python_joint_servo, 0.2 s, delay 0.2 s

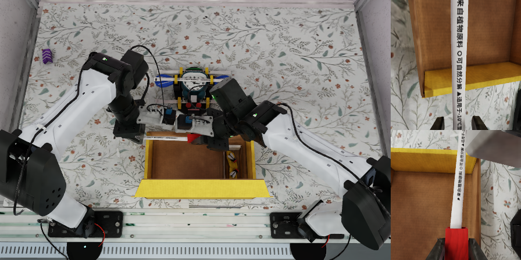R joints 41 91 62 -32 -31 -42, 221 5 114, -2 64 -76, 100 3 0, 26. L joints -24 101 79 -80 17 68, 225 152 115, -28 -18 -94, -96 3 28, 25. Camera -6 11 867, 31 -1 -95, 1 -100 1
right.servo_j([0.718, 1.593, 1.075, -0.563, -0.538, -0.740])
right.gripper.move(0.026)
left.servo_j([-0.420, 1.756, 1.373, -1.401, 0.290, 1.180])
left.gripper.move(0.025)

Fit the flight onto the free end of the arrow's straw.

right.servo_j([0.711, 1.589, 1.069, -0.577, -0.515, -0.741])
right.gripper.move(0.018)
left.servo_j([-0.390, 1.766, 1.516, -1.552, 0.258, 1.202])
